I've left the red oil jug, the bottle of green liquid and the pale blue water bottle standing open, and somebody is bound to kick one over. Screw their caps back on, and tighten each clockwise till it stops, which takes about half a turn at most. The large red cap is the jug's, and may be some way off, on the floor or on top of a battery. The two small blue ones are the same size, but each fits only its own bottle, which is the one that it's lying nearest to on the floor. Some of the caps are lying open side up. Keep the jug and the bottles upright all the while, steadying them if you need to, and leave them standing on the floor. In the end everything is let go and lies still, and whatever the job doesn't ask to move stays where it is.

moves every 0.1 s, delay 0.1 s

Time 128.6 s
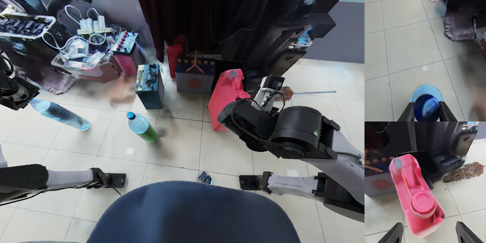C568 R558590308531549581594498465067 L342601322436570532546502589030

L514510509498535497500
L515510510498536497500
L516511509499536497500
L517511508499536497500
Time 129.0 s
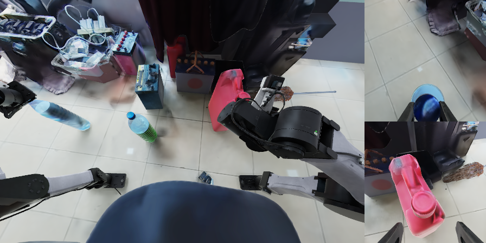C568 R558590308531549581594498465067 L342601322446570546567503574030

L519511507499537497500
L520512506498537496500
L520512505498537496500
L521511504498537497500
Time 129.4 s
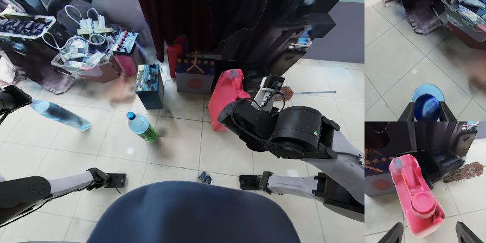C568 R558590308531549581594498465067 L342601322461571558585503553030

L521511504499537497500
L520510503499537496500
L519510502499536496500
L519509501499536496500
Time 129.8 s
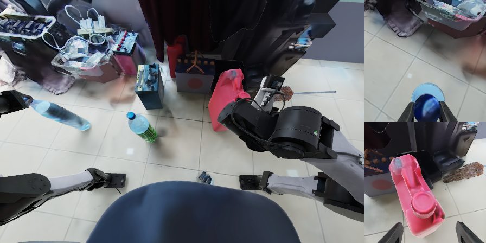C568 R558590308531549581594498465067 L342602322479572567596503528030

L519509500499536496500
L517508499499536495500
L514507500499532495500
L512506500500529496500
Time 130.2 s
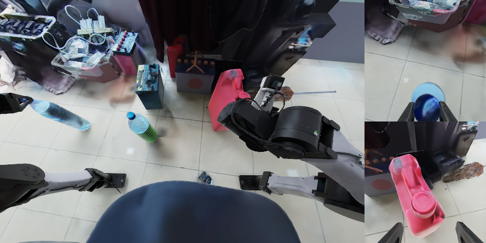C568 R558590308531549581594498465067 L341602322498572569600502500030

L512505500500526496500
L512505499500521496500
L512505498501515496500
L513505497501510496500
